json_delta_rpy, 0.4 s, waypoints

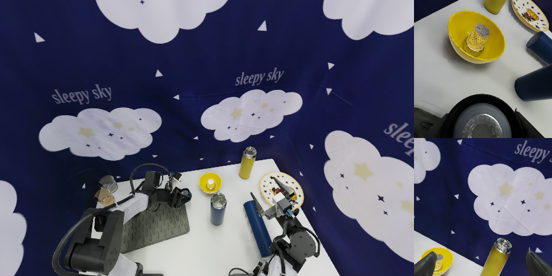R 240 -238 309, 86 46 20, 39 -86 33, 91. L 323 69 85, 29 -77 -57, -70 -57 42, 65. Camera -59 -38 865, 70 0 -72, 0 -100 0

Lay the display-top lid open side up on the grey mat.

{"right": {"position": {"x": 0.2, "y": -0.1, "z": 0.0}, "grip": 1.00}, "left": {"position": {"x": -10.9, "y": 60.6, "z": -19.3}, "rotation": {"roll": 13.7, "pitch": -10.3, "yaw": -4.2}, "grip": 0.27}}
